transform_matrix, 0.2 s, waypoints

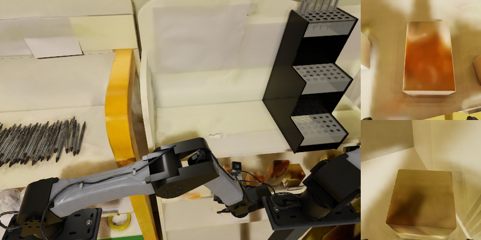R 248 -627 -210, 79 -31 -53, -37 -93 -1, 83. L 189 -188 -222, 71 -12 -69, -19 -98 -3, 80. Camera -218 19 540, 72 -4 -69, -7 -100 -1
right matrix: 0.487 -0.369 0.792 0.248 -0.204 -0.929 -0.308 -0.627 0.849 -0.012 -0.528 -0.210; gripper: 0.083
left matrix: 0.676 -0.187 0.713 0.189 -0.150 -0.982 -0.115 -0.188 0.722 -0.030 -0.692 -0.222; gripper: 0.080

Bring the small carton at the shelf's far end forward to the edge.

right matrix: 0.504 -0.389 0.771 0.262 -0.223 -0.921 -0.319 -0.635 0.834 -0.011 -0.551 -0.221; gripper: 0.082
left matrix: 0.641 -0.186 0.744 0.224 -0.135 -0.982 -0.129 -0.201 0.755 -0.018 -0.655 -0.227; gripper: 0.081
